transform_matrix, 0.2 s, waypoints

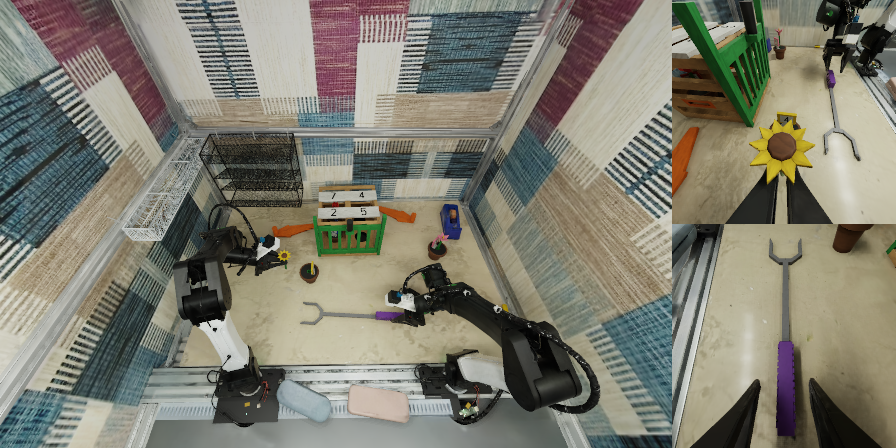R 186 -146 55, 4 69 -72, 100 -7 -1, 50. L 339 225 142, 10 -90 -43, -99 -11 -1, 6. Camera -124 30 897, 64 1 -77, -1 -100 -2
right matrix: 0.059 0.997 0.040 0.186 0.716 -0.070 0.694 -0.146 0.695 -0.013 -0.719 0.055; gripper: 0.050
left matrix: 0.037 -0.994 0.102 0.339 -0.431 -0.108 -0.896 0.225 0.902 -0.010 -0.432 0.142; gripper: 0.006

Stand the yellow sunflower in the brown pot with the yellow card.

right matrix: 0.060 0.997 0.040 0.185 0.716 -0.070 0.694 -0.146 0.695 -0.013 -0.719 0.055
left matrix: 0.015 -0.994 0.111 0.348 -0.347 -0.110 -0.931 0.190 0.938 -0.024 -0.347 0.135; gripper: 0.000
